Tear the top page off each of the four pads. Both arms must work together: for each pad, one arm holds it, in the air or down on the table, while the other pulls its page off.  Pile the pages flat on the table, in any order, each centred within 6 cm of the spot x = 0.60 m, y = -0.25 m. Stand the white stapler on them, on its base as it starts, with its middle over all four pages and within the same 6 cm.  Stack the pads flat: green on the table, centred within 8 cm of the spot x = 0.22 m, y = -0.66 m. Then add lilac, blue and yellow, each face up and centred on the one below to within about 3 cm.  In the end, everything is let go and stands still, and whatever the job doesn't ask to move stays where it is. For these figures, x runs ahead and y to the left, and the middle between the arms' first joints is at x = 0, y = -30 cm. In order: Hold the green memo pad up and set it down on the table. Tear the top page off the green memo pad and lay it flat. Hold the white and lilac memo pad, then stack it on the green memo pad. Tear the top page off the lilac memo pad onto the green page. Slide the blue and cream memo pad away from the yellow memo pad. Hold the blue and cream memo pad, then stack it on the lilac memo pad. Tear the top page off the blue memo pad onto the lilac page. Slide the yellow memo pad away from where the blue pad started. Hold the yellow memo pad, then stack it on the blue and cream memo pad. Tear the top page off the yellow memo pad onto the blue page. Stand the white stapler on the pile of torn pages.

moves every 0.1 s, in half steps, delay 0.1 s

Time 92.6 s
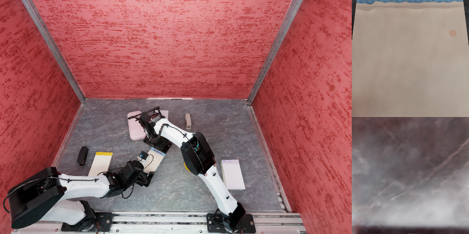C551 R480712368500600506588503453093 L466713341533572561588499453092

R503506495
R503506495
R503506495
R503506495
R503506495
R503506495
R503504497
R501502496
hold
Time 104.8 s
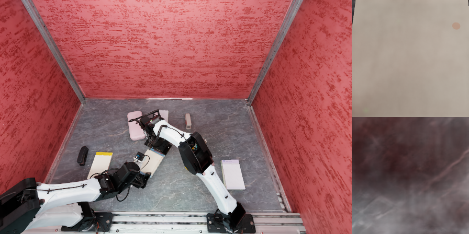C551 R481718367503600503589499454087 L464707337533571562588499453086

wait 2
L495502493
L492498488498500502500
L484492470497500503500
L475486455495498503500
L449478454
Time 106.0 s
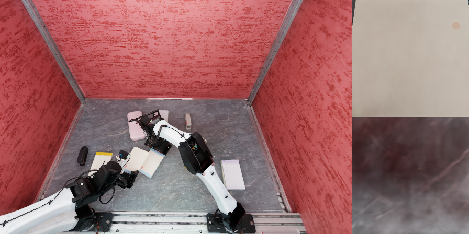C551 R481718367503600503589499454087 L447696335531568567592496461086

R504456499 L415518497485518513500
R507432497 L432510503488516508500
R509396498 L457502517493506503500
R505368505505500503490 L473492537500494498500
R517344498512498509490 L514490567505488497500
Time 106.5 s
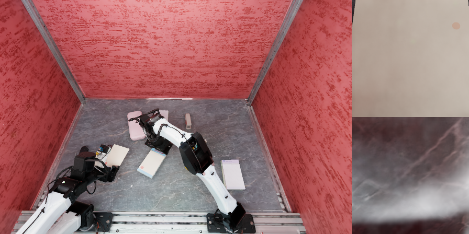C551 R482710366505600500589496455087 L425697340519575563596500471086

R536332488516496512490 L537486597509482496500
R560326473519494515490 L570478627513480495500
R566322472525492518490 L588470645520478494500
R578336471527490516490 L596464653522476493500
R584350474527488514490 L598460656523476491500
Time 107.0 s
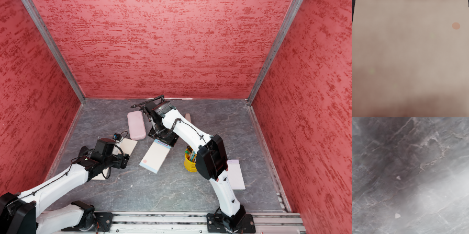C551 R492679361497599511591507459087 L439700359513579560597502477086

R606380477523484509490 L595466649521476490500
R622402479518480504490 L593474640516476491500
R638430480513476499490 L593484632512478494500
R642448481509472496490 L591488630509480496500
R642466481506470493490 L588494625505480497500
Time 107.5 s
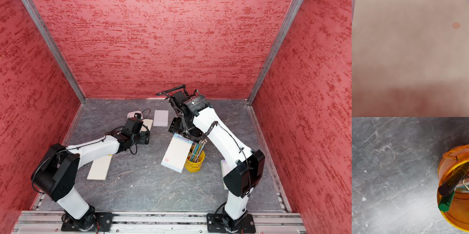C551 R516663356495598518594511467087 L459697386509573568599500487086

R640476481504466493490 L586502618500482500500
R639486483504464493490 L578516606498482502500
R639492485504462493490 L572530597495484503500
R634510489504462493490 L543560563492488506500
R630528497504460493490 L522582540490490506500
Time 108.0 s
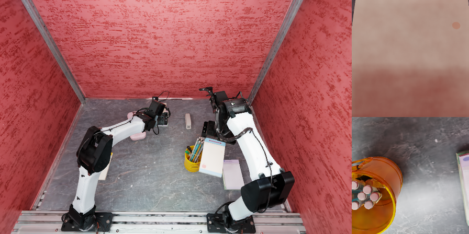C551 R553662350501599515598502479087 L480696415504569572600497497086

R608562510503462495490 L497598514490494508500
R590586529507464497490 L494594509493496505500
R561606547510470500490 L496574507
R544614559516476504490 L500558508
R530608566518482504490 L499550506
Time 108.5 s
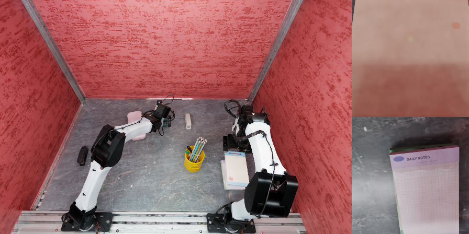C551 R573683346503600505600498494087 L481709417501572570600500499086

R525602569516486504490 L496548501
R516584565516490502490 L492544498
R511572560516494502490 L491538496
R505558550516496502490 L491534496
R504550546514500503490 L491534494
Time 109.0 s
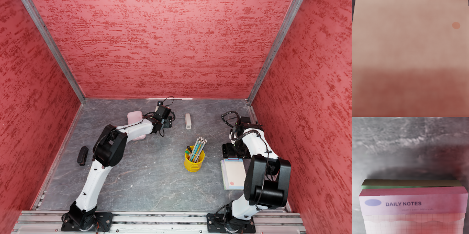C551 R576701349502600504600498500087 L482711418502571571600499499086

R503536540512500503490 L489534493
R502528537510502502490 L489534493495500505500
R501520533508502502490 L489534493495500505500
R499516531505502503490 L489534493495500505500
R500510527505502503490 L489536493495500505500
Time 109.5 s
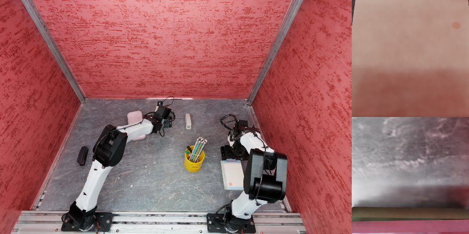C551 R576709351502600505600498501087 L482711418502571571600498499086

R499504524507502504490 L489534493495500505500
R499500524508502502490 L489532493
R499500522507502504490 L491526494
R499498522507502504490 L491522494
R497498522507502504490 L491522494
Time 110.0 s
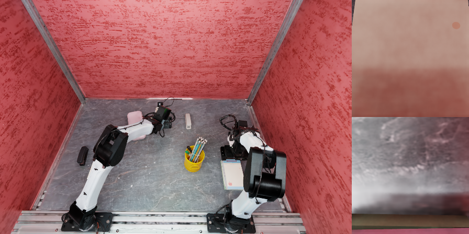C551 R576710352502600505600498501087 L482713418501571570600499499086

R497498522507502504490 L491522494
R497498522505502503490 L491522496
R497498522505502503490 L491520496
R497498522505502503490 L493518496
R497498522505502503490 L494514499
R497498522505502503490 L494514499
R497498522507502504490 L494514499
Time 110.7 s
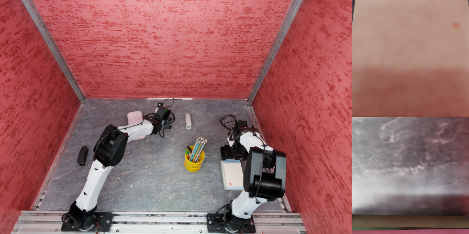C551 R576710352501600504600499501087 L482714418501572570600499499086

R499494520508502502490 L494514499
R500492518508502502490 L494514499
R501492515 L494514499
R501492513 L494512499
R501492513 L494508499
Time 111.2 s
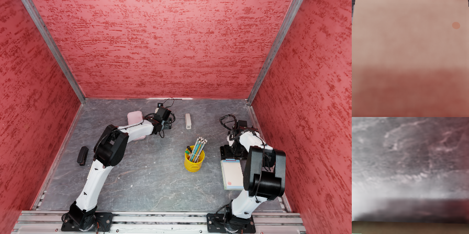C551 R576711353501600505600499501087 L481715417501572569600500499086

R501492513 L496502499
R501492513
R501492513 L498498502
R502494511 L498498502
R501496506 L498498502
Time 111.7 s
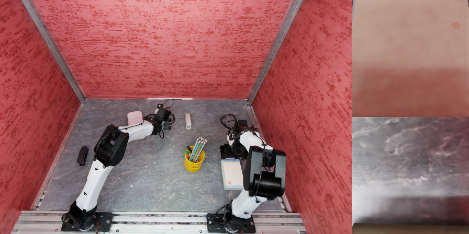C551 R576710354500600507600500501087 L481716417501572569600500499086

L498498502
L498498502
L498498502
R502498500500500500514 L498498502502500500514
R502498500500500500508 L498498502500500500507
R502498500500500500507 L498496502500500500505
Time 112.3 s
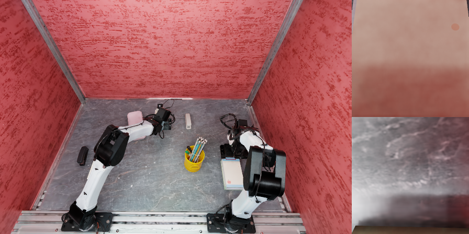C551 R576710355500600508600500500093 L481716417500572569600500499092

L500494502
L500494502
R501502496 L500494502
L500494502
L500494502
R498490498 L500484500
R498480500 L500474498
R499448506 L501444494
R498422508 L504412491
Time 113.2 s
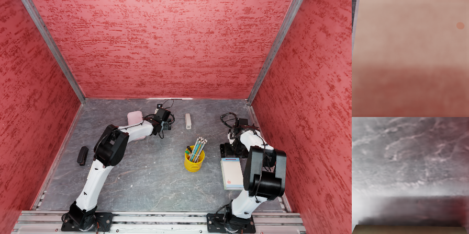C551 R576708355500600508600500500093 L480717417500573569600501499092

R487390495498502500500 L492376473
R475374474 L482342461501500496500
R449376427494508501500 L456352431499500494500
R428386393492514500500 L431392400493502494500
R404410371490520500500 L407450376482502496500
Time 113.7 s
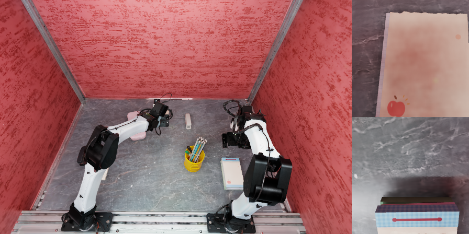C551 R573687356500599512600500498093 L475700410499574567600502499092

R394426371488526499500 L403480375478502497500
R382454389488530499500 L406484380479504495500
R374474404488538497500 L413476380481506494500
R367488435491542496500 L417470380483506492500
R365492461495548495500 L419470379485506493500
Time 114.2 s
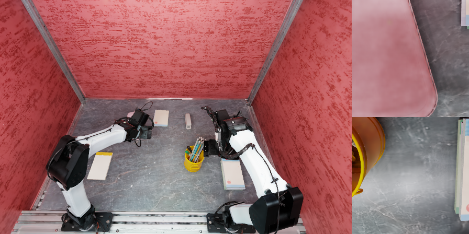C551 R542674334499600506600502492093 L451698383497583555600503501092

R365494500497550495500 L417478377483506492500
R364500529499550494500 L414484374481508494500
R384502539499544494500 L412488373479508495500
R405500540502538492500 L415492370479510495500
R450498523504526493500 L417496368476510497500
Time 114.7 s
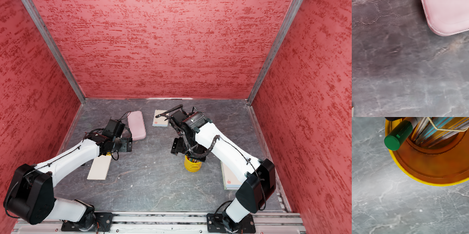C551 R513673338499600504596502471093 L431695361498588547600501502092

R486498509504518493500 L418500364474512496500
R511502496502510490500 L423506370476512497500
R515500497502506490500 L430512373476512497500
R513500499502502492500 L442524384481514496500
R511500498502502492500 L452532395483516494500
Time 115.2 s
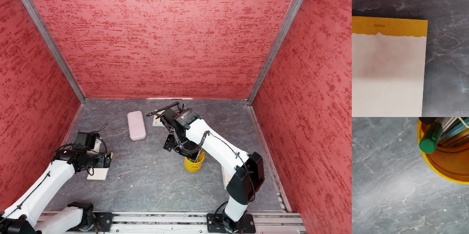C551 R509673339500600504593501464093 L412695341497592539600502504092

R510500500502500492500 L469536413489516495500
R510500500502500492500 L481532430493518494500
R510500500504500493500 L501518459497518493500
R510502500504500493500 L511508478497514493500
R510502500504500493500 L518500492499514494500
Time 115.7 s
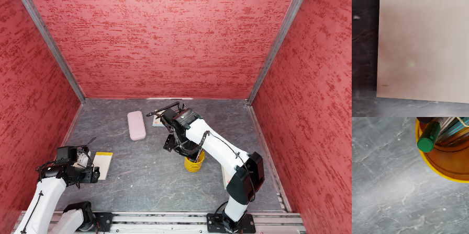C551 R509673339500600504593501464093 L403701327497594533600503501092

R510502500502500492500 L518500492500510492500
R510502500504500493500 L518500494500508492500
R510502500504500493500 L518500494500506492500
R510502500502500492500 L518500494499504494500
R510502500502500492500 L516500493501504494500
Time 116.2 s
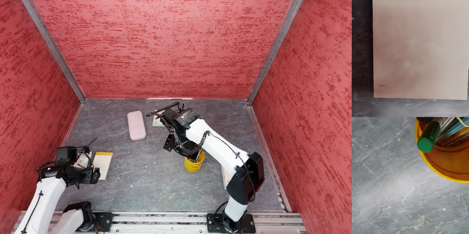C551 R509673339500600504593501464093 L403701327498594533600502499092

R510502500504500493500 L516498493501504494500
R510502500504500493500 L514500493501504494500
R510502500504500493500 L514500493501504494500
R510502500504500493500 L514498493501504494500
R510502500504500493500 L516498493501504494500
R508502500501500494500 L516498493501504494500
R507502497 L516498493501504494500
R505502497 L514498493501502494500
R503502497 L514498493501504494500
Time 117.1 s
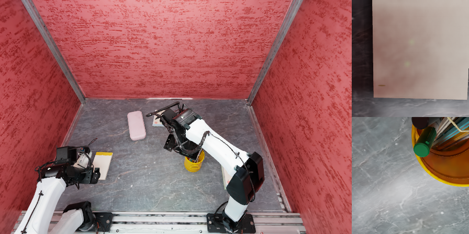C551 R510673340502600505593500464093 L403701327498594533600502498092

R503502497 L514498493501504494500
R503502497 L514498493501504494500
R503502497 L516498493501504494500
R503502497 L516498493501504494500
R503502497 L513500495499502494500
L513502495499502494500
L512502494499502494500
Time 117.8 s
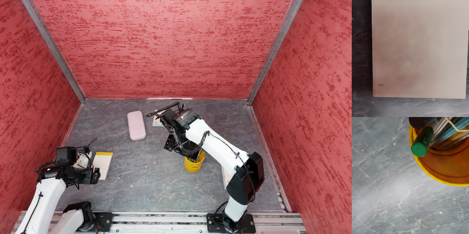C551 R511673339503600505593499464093 L404700327499594533600502498092

L512502494499502494500
L513508499499502494500
L512512501499504496500
L512528511
L510540521
L508546528
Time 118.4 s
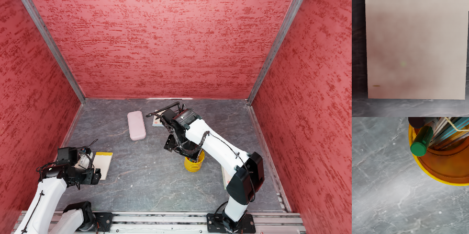C551 R511673339503600505593499464093 L404704327500595531600501497092

L507544532505500497500
L505532532509498498500
L503524531513498499500
L502518525511496498500
L504516519509498498500
